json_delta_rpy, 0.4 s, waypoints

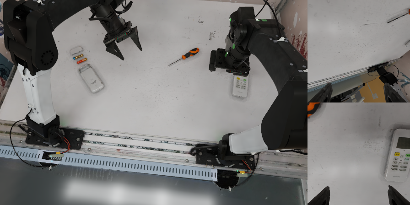R 287 -272 105, 16 2 -99, -6 -100 -3, 80. L 308 63 131, -32 -50 -80, 33 -85 40, 73. Camera -114 -67 719, 38 4 -93, 11 -99 0

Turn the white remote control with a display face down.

{"right": {"position": {"x": 16.2, "y": -98.8, "z": -10.0}, "rotation": {"roll": -0.8, "pitch": 9.8, "yaw": -3.7}, "grip": 0.87}, "left": {"position": {"x": -51.8, "y": -76.3, "z": 40.0}, "rotation": {"roll": -15.7, "pitch": 10.2, "yaw": -7.1}, "grip": 0.83}}
